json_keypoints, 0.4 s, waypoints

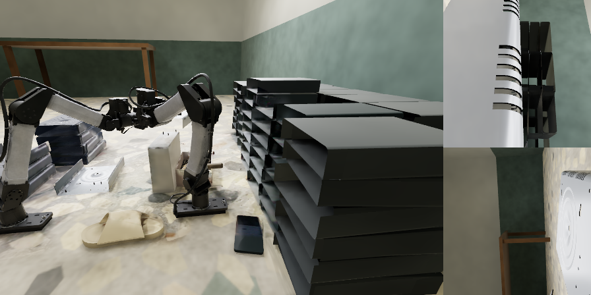R 361 -174 340, 93 -36 4, 6 5 -100, 37. L 428 -102 273, 78 -63 -7, 5 -5 100, 3. Camera -682 -289 514, 92 -14 -36, -15 -99 0
{"right": {"points": [248.7, -130.8, 335.0, 358.8, -175.2, 368.7, 362.5, -172.5, 311.5]}, "left": {"points": [334.5, -26.7, 280.8, 428.3, -102.4, 284.0, 427.2, -101.2, 261.1]}}

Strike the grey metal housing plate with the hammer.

{"right": {"points": [206.6, -218.7, 326.2, 327.5, -228.1, 348.2, 322.9, -244.2, 294.5]}, "left": {"points": [332.7, -25.8, 292.3, 426.5, -101.0, 298.7, 426.0, -100.7, 278.8]}}
